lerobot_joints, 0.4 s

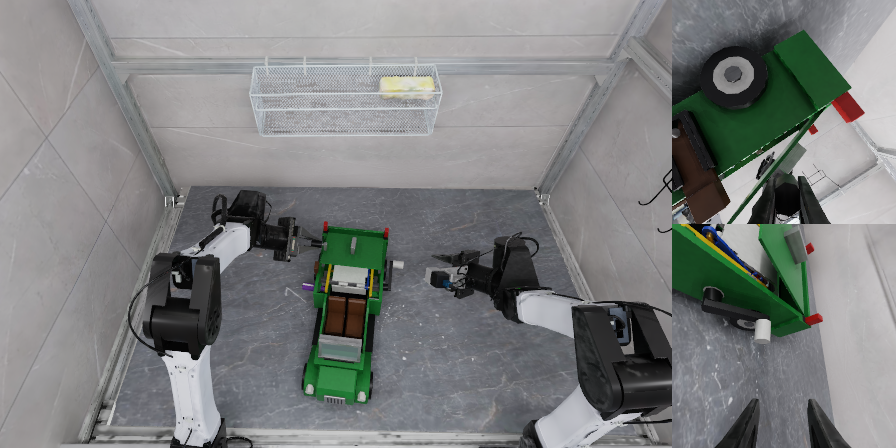R joints 4 95 41 20 -39 -80, 399 -169 121, 61 67 -43, 64 -8 76, 36. L joints -7 117 84 -25 51 -88, 456 120 129, 22 -82 -53, 84 -12 54, 18. Camera -111 65 899, 63 0 -78, 0 -100 0
{"right_j1.pos": 4.3, "right_j2.pos": 94.9, "right_j3.pos": 41.5, "right_j4.pos": 20.3, "right_j5.pos": -38.8, "right_j6.pos": -80.4, "right_grip.pos": 39, "left_j1.pos": -7.0, "left_j2.pos": 117.3, "left_j3.pos": 84.1, "left_j4.pos": -25.5, "left_j5.pos": 51.3, "left_j6.pos": -88.0, "left_grip.pos": 19}

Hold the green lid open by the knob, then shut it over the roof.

{"right_j1.pos": 4.4, "right_j2.pos": 93.1, "right_j3.pos": 41.5, "right_j4.pos": 18.3, "right_j5.pos": -37.6, "right_j6.pos": -80.6, "right_grip.pos": 39, "left_j1.pos": -6.8, "left_j2.pos": 115.6, "left_j3.pos": 78.4, "left_j4.pos": -19.5, "left_j5.pos": 50.8, "left_j6.pos": -88.2, "left_grip.pos": 0}
